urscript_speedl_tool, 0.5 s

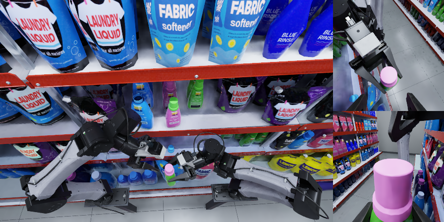R -11 692 171, -93 1 -38, -38 1 93, 49. L -46 605 189, 74 62 -25, -31 0 -95, 54. Camera 969, -2 84 54, 100 3 0

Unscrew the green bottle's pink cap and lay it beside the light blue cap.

speedl(in_tool([0.000, 0.000, 0.000, 0.00, 0.00, 0.00]), a=5) # right
rq_move(240) # right
speedl(in_tool([-0.004, 0.003, 0.062, -0.02, -0.03, -0.03]), a=5) # left
rq_move(108) # left
